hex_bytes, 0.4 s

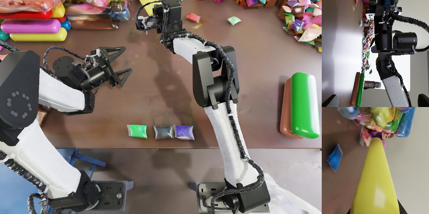R -21 410 657, -34 14 93, -7 -99 13, 33. L -126 407 371, 79 1 61, -5 -99 9, 93. Camera 549, 0 91 42, 100 0 0

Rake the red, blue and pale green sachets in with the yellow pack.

7FF7DB83C7F57FF7FFFFF800800800800800800001
